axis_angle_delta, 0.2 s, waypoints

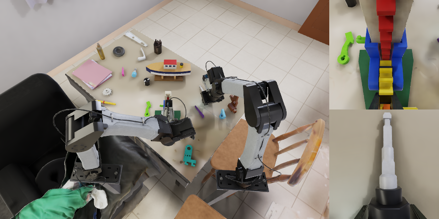R 403 -193 15, 33 10 -94, 33 -94 2, 48. L 221 13 100, 74 3 -67, 3 -100 -1, 14. Camera -189 0 857, 53 3 -85, 5 -100 -1

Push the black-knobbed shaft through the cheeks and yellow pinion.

right position: -0.7 -0.2 2.9; rotation: 0.66 -0.09 0.75 0.9; gripper: 4.9
left position: 0.0 0.0 -0.1; rotation: -0.58 0.75 0.33 0.5; gripper: 0.0
